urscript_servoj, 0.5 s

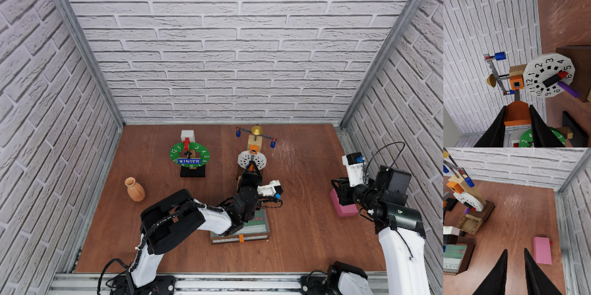R joints -17 49 50 -44 -22 -19, 270 -322 240, 76 16 -63, 20 -98 0, 26. L joints -59 116 56 59 -49 99, 364 -56 184, 98 -18 -2, 1 15 -99, 35. Camera -108 50 896, 62 0 -79, 0 -100 0
servoj([-0.2931, 0.8502, 0.8729, -0.7616, -0.3915, -0.3362]) # right
rq_move(185) # right
servoj([-1.0289, 2.0210, 0.9796, 1.0374, -0.8514, 1.7265]) # left
rq_move(161) # left

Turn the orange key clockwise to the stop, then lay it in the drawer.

servoj([-1.0269, 2.0196, 0.9751, 1.0422, -0.8404, 1.3053]) # left
rq_move(177) # left
